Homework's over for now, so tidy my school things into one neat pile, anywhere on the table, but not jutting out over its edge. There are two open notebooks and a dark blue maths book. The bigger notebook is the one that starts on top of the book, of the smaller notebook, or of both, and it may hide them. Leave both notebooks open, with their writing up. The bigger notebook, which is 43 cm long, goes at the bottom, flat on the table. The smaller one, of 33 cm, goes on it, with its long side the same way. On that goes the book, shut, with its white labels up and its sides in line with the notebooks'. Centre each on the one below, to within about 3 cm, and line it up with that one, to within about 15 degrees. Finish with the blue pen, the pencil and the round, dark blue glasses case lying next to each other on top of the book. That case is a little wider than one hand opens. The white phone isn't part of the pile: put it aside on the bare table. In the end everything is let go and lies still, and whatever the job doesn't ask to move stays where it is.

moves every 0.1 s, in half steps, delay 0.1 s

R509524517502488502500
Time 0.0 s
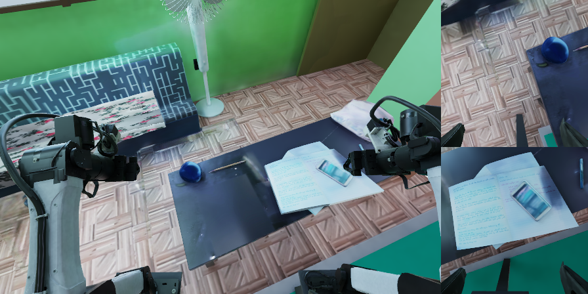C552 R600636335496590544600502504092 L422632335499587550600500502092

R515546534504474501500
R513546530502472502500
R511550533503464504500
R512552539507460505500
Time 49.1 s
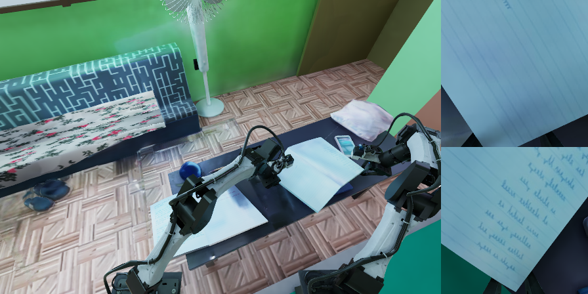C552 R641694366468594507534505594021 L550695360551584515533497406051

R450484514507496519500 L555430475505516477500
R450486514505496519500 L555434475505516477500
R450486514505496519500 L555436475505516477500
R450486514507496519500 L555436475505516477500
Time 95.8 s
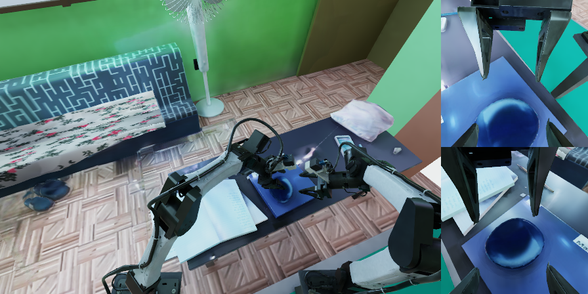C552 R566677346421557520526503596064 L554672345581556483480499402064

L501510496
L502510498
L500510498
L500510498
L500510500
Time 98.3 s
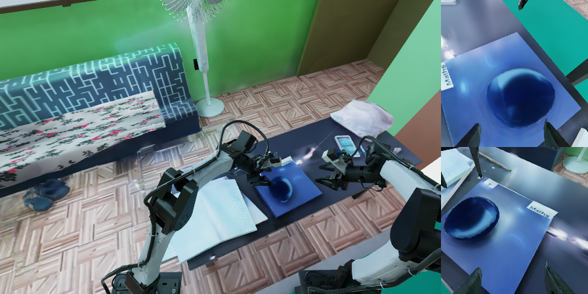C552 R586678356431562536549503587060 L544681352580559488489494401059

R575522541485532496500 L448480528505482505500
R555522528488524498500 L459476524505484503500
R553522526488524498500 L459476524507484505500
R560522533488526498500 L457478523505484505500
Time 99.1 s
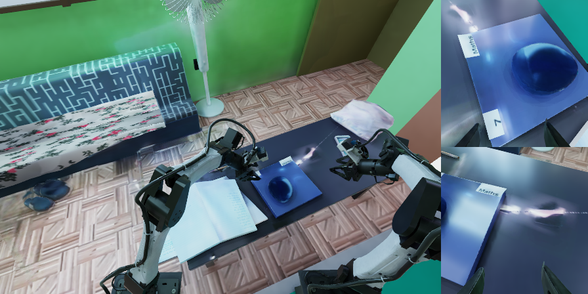C552 R607681367446569549570505571054 L533684361578562497501494400059

R577524543489534496500 L448480528505482505500
R555524526488526498500 L457478523505484505500
R555526526488526498500 L457478523505484505500
R564526533488528498500 L455480521505484505500
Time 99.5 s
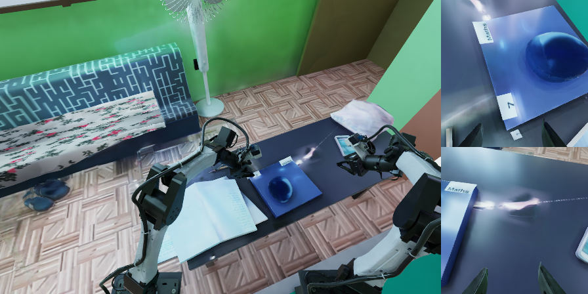C552 R617682373455572554579504561048 L527686366577564502508494400055

R579526540487534496500 L447482526505480505500
R559526525490526498500 L457480521505484505500
R557526526490526498493 L457478523505484505500
R566526532490528498493 L455478523505484505500
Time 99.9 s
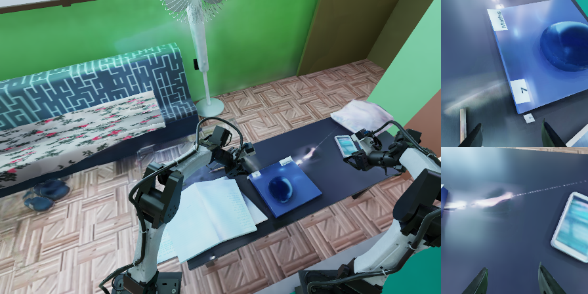C552 R628683378465574557587504550046 L521688370575566507514494401055

R581528540488534498500 L448482528505480507500
R559528525490526498500 L457482521505484505500
R559530525488528498500 L458484519505484507495
R566528532490530498500 L458484519505484505495
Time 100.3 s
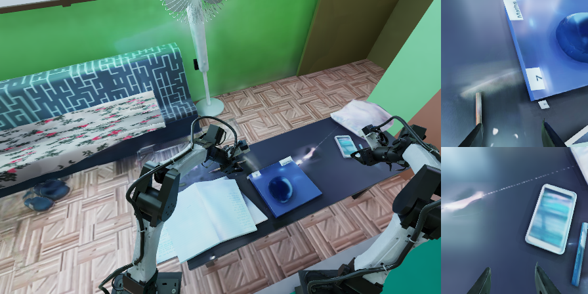C552 R638684383474577558592503538041 L516689374573568511520495402054

R579530539489534496500 L453488523505482507500
R558532520488528500500 L460486518503486506500
R558534520488528500494 L464490518503486506500
R565532527488532498494 L466496515503488506500
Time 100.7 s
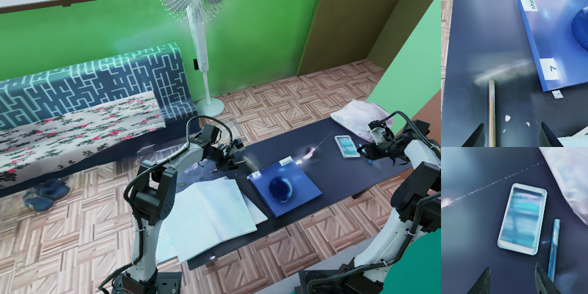C552 R648685389484579560597500526040 L511690378571569515525496403050

R576534535487534496500 L464504518503486506500
R573548527486534498500 L468514515503488506500
R564556521488530498500 L473524506501488506500
R550558513488526500500 L480528499499490506500
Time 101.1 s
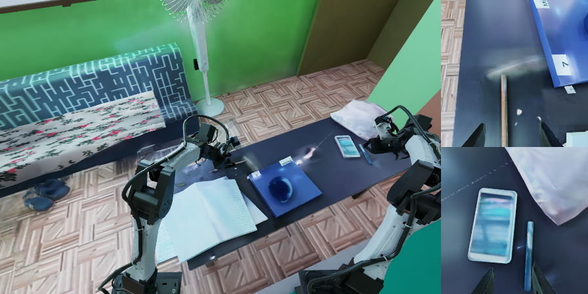C552 R659687395495581559599498512036 L508690381570569520528498404050

R538552508490520500500 L481526497497492507500
R525548502492514501500 L483526496497492505500
R514548498494510501500 L485528496497494505500
R510546498494508501500 L485530494495494505500
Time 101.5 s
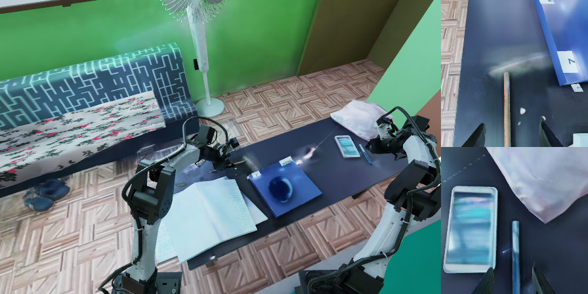C552 R664691397500582557600497504036 L507692381570568521529500404050

R505552495492506503500 L485530494495494505500
R501560492490506503500 L485534494495494505500
R501564492492504503500 L485536492493494505500
R498566490491504505500 L485536492493494505500
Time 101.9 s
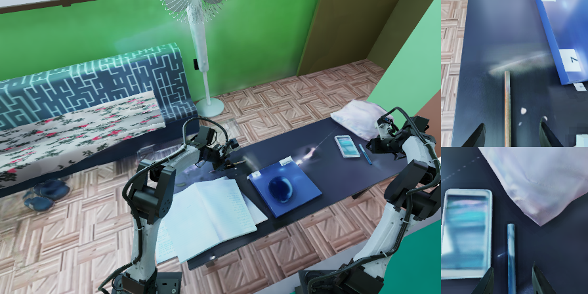C552 R666692398502581558600495503036 L507694381570568521530500404050

R496566486489504506500 L487532494493494505500
R496558488491504505500 L487526494495494505500
R496554488491504505500 L487524494495494505500
R496552486491504505500 L487520494495494505500
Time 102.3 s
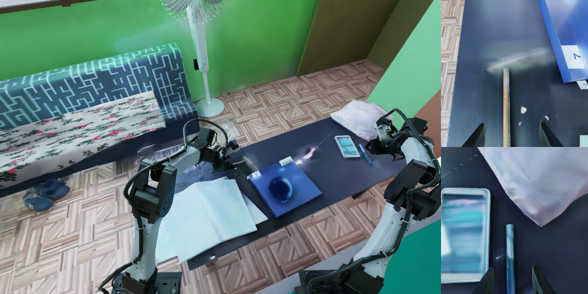C552 R666694398502581558600495503036 L507695381570568521530499404050

R496552486491504505500 L487520494495494505500
R496552486489504506500 L487520494495494505500
R496542488491504505500 L487516496497494505500
R497526492494502503500 L492508499
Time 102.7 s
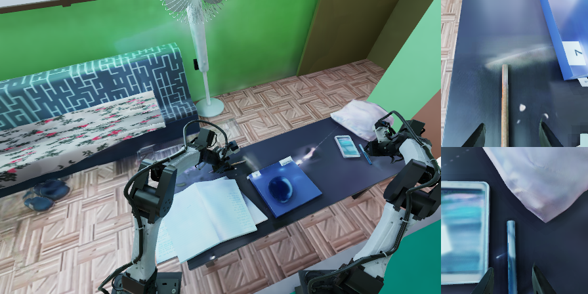C552 R665698397501583556600497502036 L506697381569570521531498405050

R497512496 L496502501
hold
hold
hold
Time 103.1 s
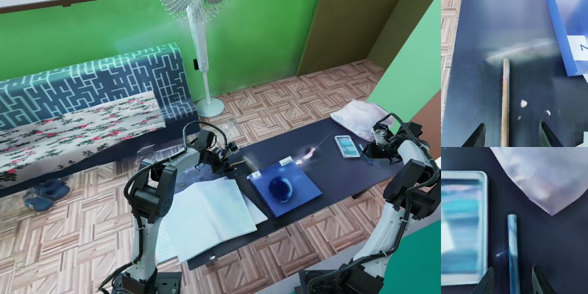C552 R665701396501584555600498501036 L505698381567571521532498405050

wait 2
L500496500
L500496500
L500496500
L500496500
L500496500
L500496500
L502494500
L502496500
L500494500
L500496500
L502496500
L500496500
R500508500 L499504506
R502516500 L496510513
R500518498 L496512513
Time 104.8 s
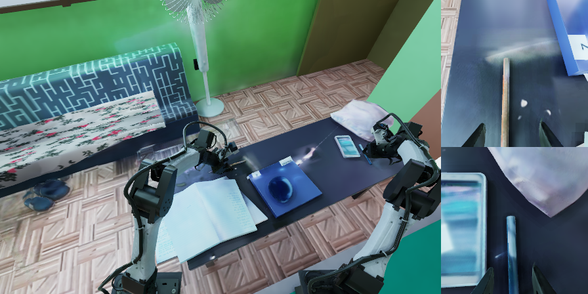C552 R665700396501583555600497501036 L505699381567571522533498405050

R497526492 L498518510
R497528492 L501524508
R499528492 L505530505
R499528492 L502538502
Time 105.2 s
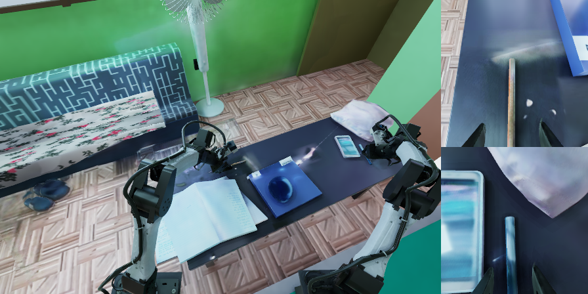C552 R666703397502583556600497501036 L504698382568570524533499406050

R499528492 L502546500
R499528492 L502548498494500501500
R499522492 L499546494492500503500
R499516492 L499542492492500503500
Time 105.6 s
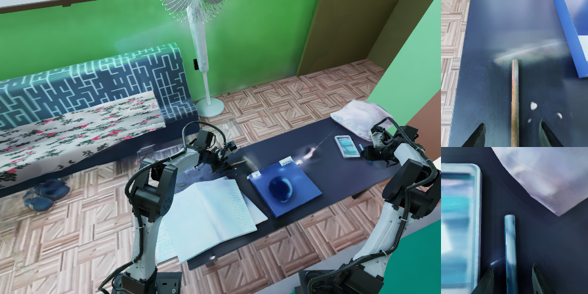C552 R666705397502583556600497501036 L505700383568569525533501406050

R498516490 L499538492492502503500
R499514492 L499538492492502503500
R498514490 L499538492492500503500
R498514490 L499536494492500503500
R498514490 L499530494494500501500
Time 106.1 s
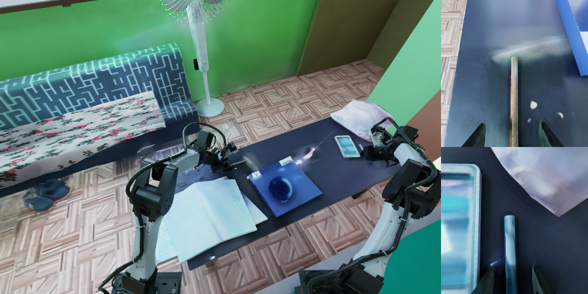C552 R666705397502583556600497501036 L505701383568569524533500406050

R499514492 L499516496
R499514492 L499512496
R499514492 L499512496
R499514492 L499512496
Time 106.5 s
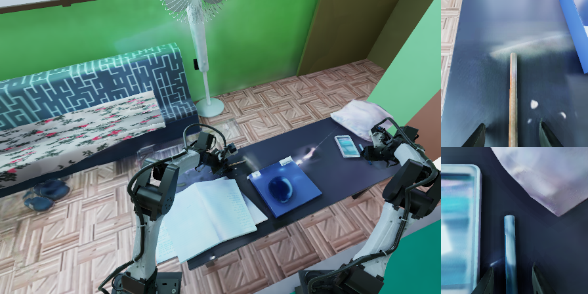C552 R666706397501583556600497501036 L505703383568570523533499406050

R499514492 L499512496
R497512492 L499512496
R497512492 L499512494
R497512492 L499512494
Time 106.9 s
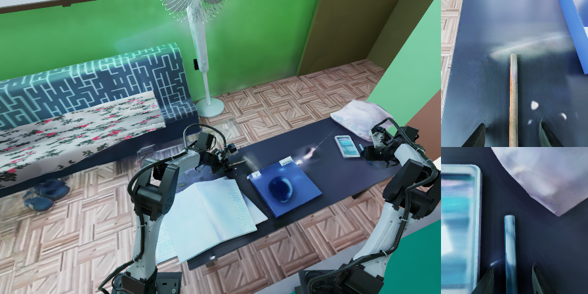C552 R666706397501582557600498502036 L505703383568569523533499406050

R497510492496500501495 L499508494496500503495
R497506494496500501495 L497504494496500503495
R499506492494500499492 L497504494496500503492
R501506494494502499492 L499504496498500502492
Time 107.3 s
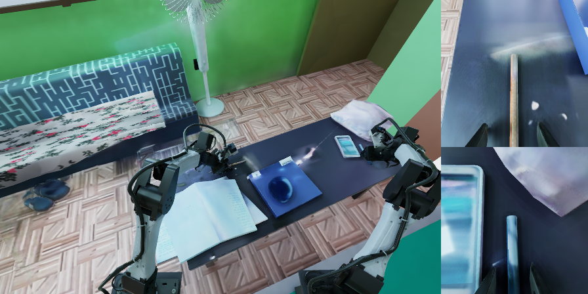C552 R665706397499582557600499502030 L505703383568569524533499406044

R503504495495502497492 L499502496498500502492
R505504495495502495492 L499504496496500503492
R507504495495502495492 L499504496496500503492
R507506493493502495492 L499502496498500502492
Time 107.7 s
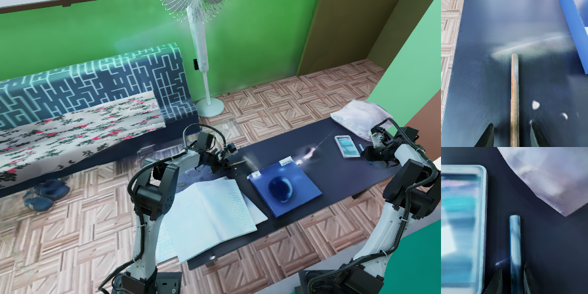C552 R665706397498582557600500503018 L505703383568569524533499406032

R507506493493504495493 L500502498498500502492
R509504495495504495494 L500502498498500502492
R509504495495504495495 L500502498498500502492
R509506493493504495495 L500502498498500502492
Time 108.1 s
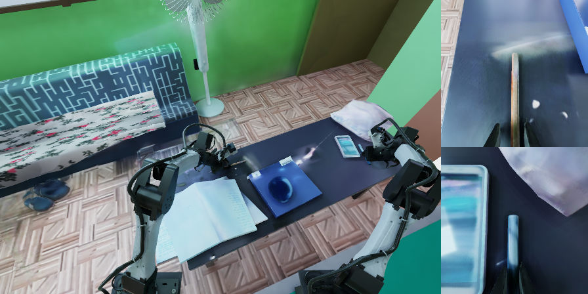C552 R664706397498582557600501503011 L504703383568569523533499406020

R509506493493504495495 L500502498498500502492
R509504495495504495506 L500502498498500502494
R510504497495504495500 L500502500498500502495
R509504495495504495500 L500504500500500502495
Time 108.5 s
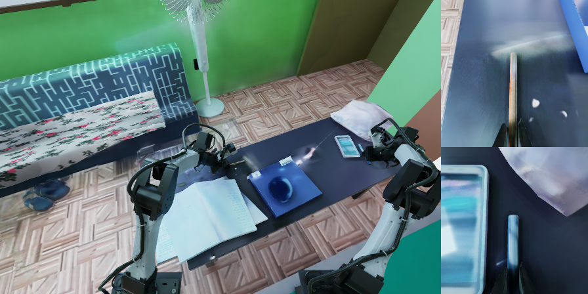C552 R664706397498582557600501503010 L504703383568569523533498406009

R509504495495504495500 L500502500500500502495
R509504495495504495500 L500504500500500502495
R509506493495504495500 L500504500500500502495
R509506493495504495500 L500504500500500502506
R509490493493504495500 L500490500
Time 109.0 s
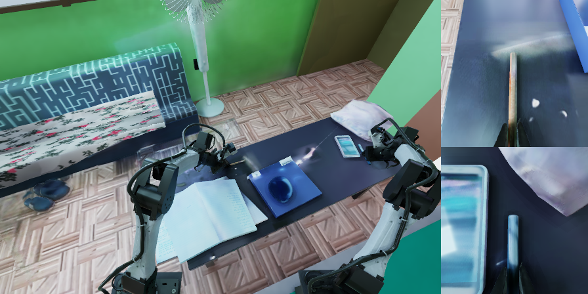C552 R664706397498582557600501503010 L504703383568569523533498406008

R507472493493504495500 L500476500
R510446497495504495500 L500454500
R510420502499502492500 L501434504
R514394514507502491500 L503412510506500501500
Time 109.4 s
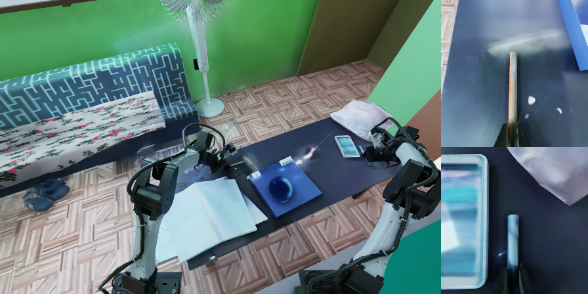C552 R664706394497586552600503502011 L504703381567571520533494406008

R516372524515500490500 L505390517512500498500
R515374532519498489500 L508392527519500495500
R513388530519498489500 L513396532527500494500
R510404527517498491500 L513398534527500492500
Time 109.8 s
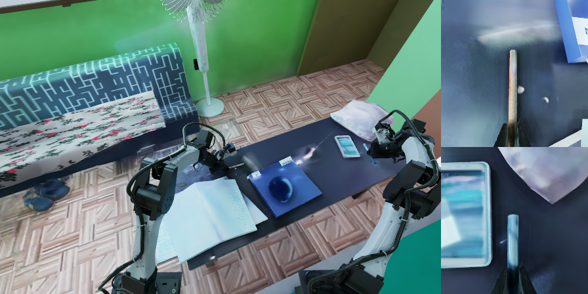C552 R665697393498587549600502500011 L502702378565575513534487407008

R508416523515498492500 L513398534527500492500
R508420525517498491500 L515398534527500492500
R508426523515498492500 L515398534527500492500
R505426521515498494500 L514402528525502490500
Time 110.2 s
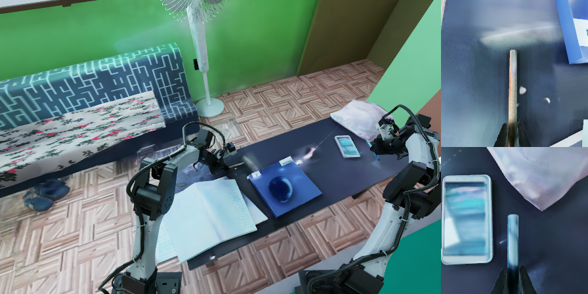C552 R665692393499587549600501500011 L502702379564575514534488407008

R506428523515498494500 L513422520521502491500
R505436521515498494500 L510454511511502494500
R505444521515498494500 L506488499
R503448522513498494500 L503506495
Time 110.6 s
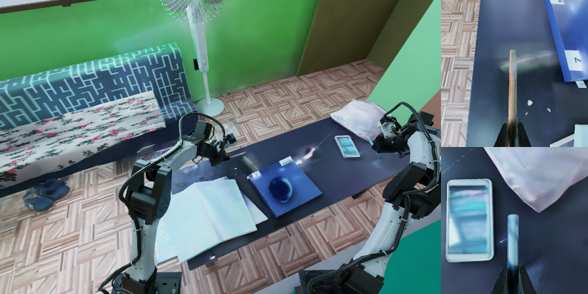C552 R665689394499587550600501500011 L503689384567571524534499406008

R503448522513498494500 L503508493
R503448522513498494500 L503508493
R500456516512498496500 L503508493
R498468510508498499500 L503508495
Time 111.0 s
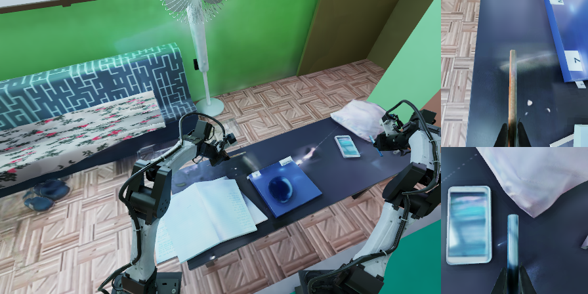C552 R667686395501586552600499500011 L503689384567571523534499406008

R495476509506498499500 L503508495
R495480507506498499500 L501508496
R494488503 L500508498
R494490501 L500508498
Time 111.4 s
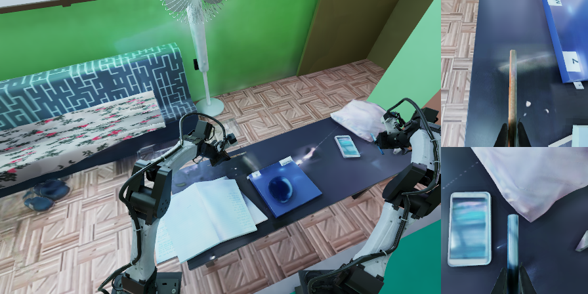C552 R667684396501584554600498501011 L504689383567570523534498406008

R496492501 L500508498
R498492498 L500508498
R497494496 L500508500
R498492498 L498508500
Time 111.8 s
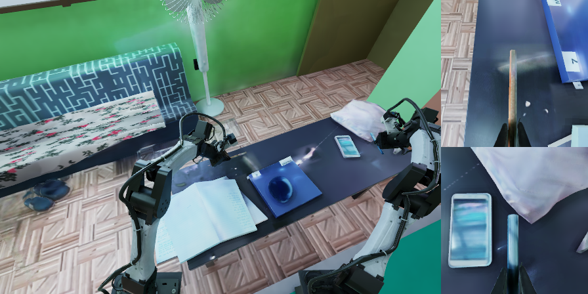C552 R667684396501584554600498501011 L504689383567570523534498406008

R498490498 L500508498
R500490500 L498506500
R500492500 L498506500
L498506500
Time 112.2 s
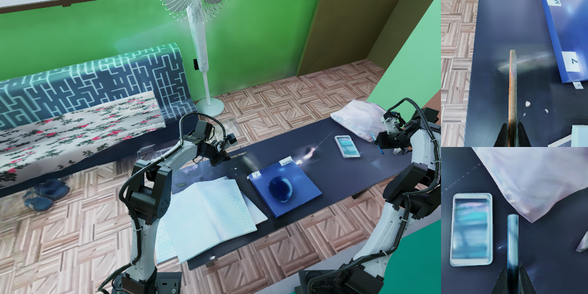C552 R666684396501584554600498501011 L504689383567570522534498406008

L500506500
L500506500
L500506500
hold
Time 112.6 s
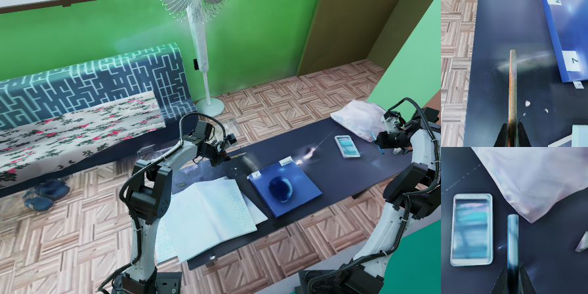C552 R666683396501584555600498501011 L504689383567570522534498406008

hold
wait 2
R471502494500484500500
R441504487500468500500
R446502488500470500500
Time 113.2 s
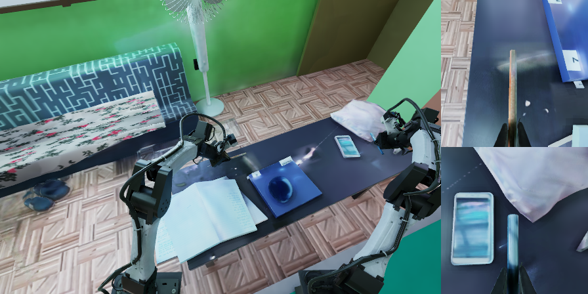C552 R665684395500584554600498503011 L504690383567571522534497406008

R432498492504462499500
R420500492504456499500
R432504492502464500500
R426504493504460499500
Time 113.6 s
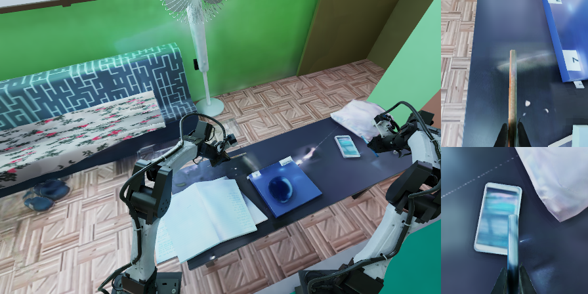C552 R657684393492584554598498518011 L504690383567571522534497406008

R419506488504456499500
R436506490502464500500
R430504493504460499500
R419506486502456500500
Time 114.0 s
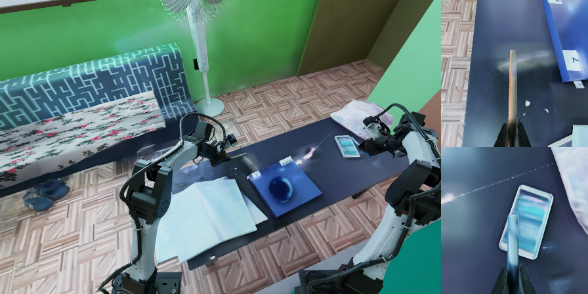C552 R645684391481583552593497537011 L504690383567571522534497406008

R433508486500464502500
R425506487502460502500
R418508482502456502500
R433508484500464502500
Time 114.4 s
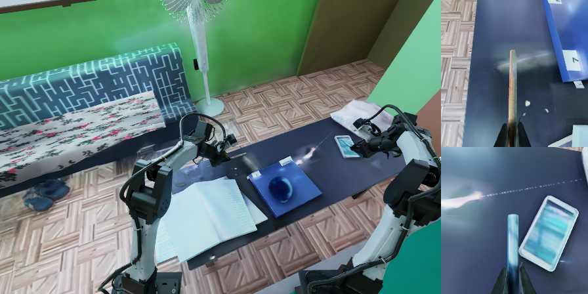C552 R635684390473583549584496554011 L504690383567571522534497406008

R425506485502460502500
R418508480502456502500
R432510482500464502500
R427508483502460502500
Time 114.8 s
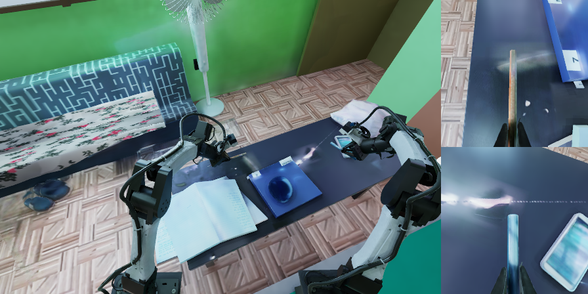C552 R624684388464583543573496569011 L504690383567571522534497406008

R420508480500456502500
R434508482500464502500
R427506485502460502500
R422508480502458502500
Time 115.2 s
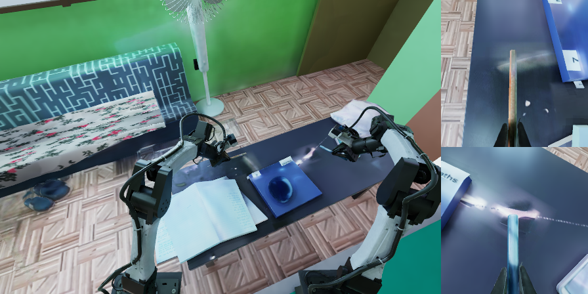C552 R614685386457583536560496580011 L504690383567571522534497406008

R436508481502466502500
R428508481503462504500
R421508476501458504500
R436506479501466504500
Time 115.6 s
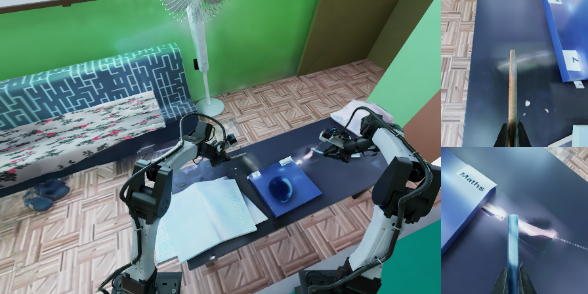C552 R603685384452583528543494590011 L504690383567571522534497406008

R429508483500462502500
R424510477500458502500
R441508483500466502500
R433508486503462504500
